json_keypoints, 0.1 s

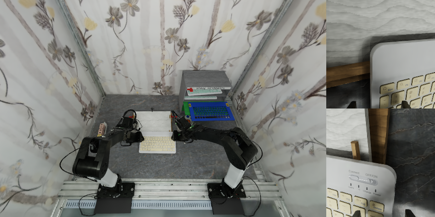R 307 -37 37, 26 34 -90, 11 -94 -32, 40. L 297 205 31, 27 -39 -88, -6 -92 39, 41. Camera -107 61 878, 63 -1 -78, 0 -100 2
{"right": {"points": [276.4, -77.6, 145.2, 304.2, -8.4, 46.5, 310.8, -64.8, 27.1]}, "left": {"points": [265.0, 251.1, 137.3, 295.4, 176.3, 43.4, 298.9, 232.8, 19.6]}}

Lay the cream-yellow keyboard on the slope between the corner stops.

{"right": {"points": [272.2, -74.0, 144.2, 300.6, -4.3, 46.1, 306.8, -60.4, 26.3]}, "left": {"points": [250.6, 277.0, 127.4, 283.3, 183.6, 53.1, 287.5, 232.6, 18.0]}}
